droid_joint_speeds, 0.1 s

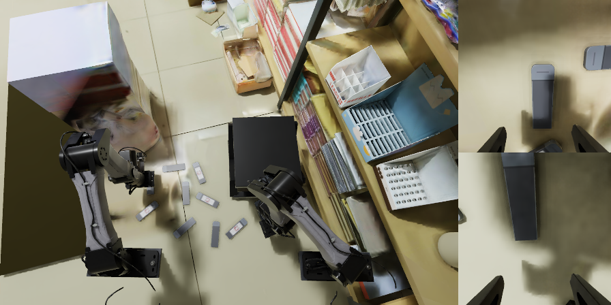R joints 45 161 39 33 0 25, 127 -181 67, 0 -1 -100, 34 -94 1, 70. L joints 12 158 59 17 1 6, 308 383 67, 13 1 -99, 10 -99 0, 70. Camera 72 8 1158, 33 0 -94, 2 -100 0

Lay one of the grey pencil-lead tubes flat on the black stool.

[0.01, 0.18, 0.15, 0.37, 0.11, -0.07, 0.24, -0.03, 0.14, 0.07, 0.05, -0.01, -0.03, 0.24]
